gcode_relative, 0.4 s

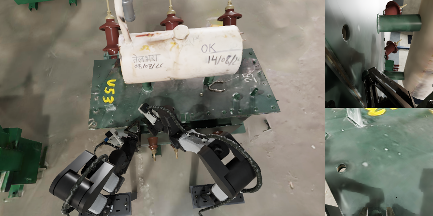R 342 42 14, 50 69 -52, 78 -62 -8, 20. L 294 72 35, 90 -41 -18, 17 -7 98, 89. Camera 58 -22 803, 38 -2 -92, -10 -100 -1

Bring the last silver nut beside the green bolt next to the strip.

T1 G91 G1 X5.7 Y-2.2 Z3.8 A-0.2 B-1.3 C-1.3 S42.0
T2 G91 G1 X-0.1 Y0.1 Z-0.1 A0.0 B0.0 C0.0 S89.6
